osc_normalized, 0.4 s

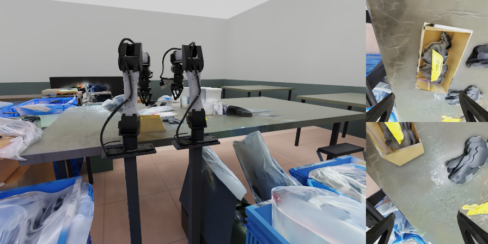R 340 -166 194, 5 8 -100, 89 -45 1, 90. L 313 39 174, 0 0 -100, 100 5 0, 92. Camera -816 211 344, 91 -33 -25, -34 -94 0

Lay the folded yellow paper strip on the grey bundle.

done
